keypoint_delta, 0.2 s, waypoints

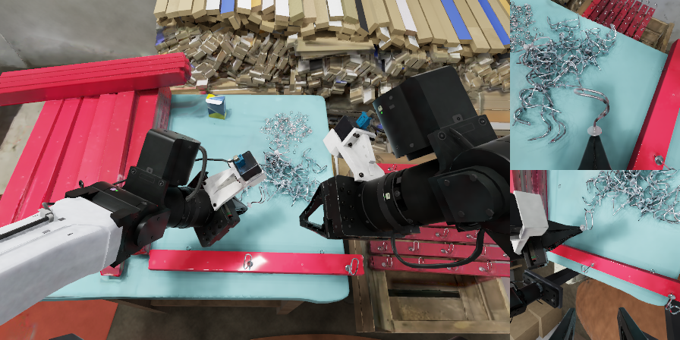R 85 393 139, -51 85 13, 86 50 11, 41. L -27 499 196, 61 74 26, 45 -6 -89, 1. Camera 569, 0 88 48, 100 0 0

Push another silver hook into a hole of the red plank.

R465496500495497499503502501 L485514447565409495577404490
